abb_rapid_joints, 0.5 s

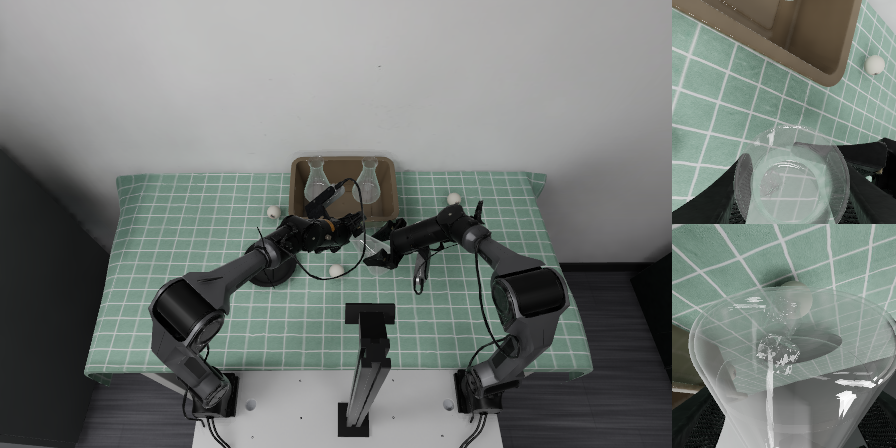R joints 15 97 -56 61 54 86, 298 -69 132, 7 74 -67, -94 28 20, 71. L joints -41 95 -68 -17 25 -52, 325 -19 174, 43 -50 -75, 26 -73 63, 41. Camera -166 30 1013, 52 -1 -85, -1 -100 0
T_ROB_R: MoveAbsJ [14.5,97.1,-56.3,60.5,53.7,85.9], vmax, fine, tool0;
T_ROB_R: g_MoveTo 71.0;
T_ROB_L: MoveAbsJ [-40.8,94.6,-67.7,-17.0,25.1,-52.4], vmax, fine, tool0;
T_ROB_L: g_MoveTo 40.5;

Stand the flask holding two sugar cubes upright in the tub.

T_ROB_R: MoveAbsJ [13.2,96.2,-56.4,59.8,55.5,86.7], vmax, fine, tool0;
T_ROB_R: g_MoveTo 99.8;
T_ROB_L: MoveAbsJ [-40.2,93.9,-68.3,-16.5,26.8,-52.3], vmax, fine, tool0;
T_ROB_L: g_MoveTo 0.0;
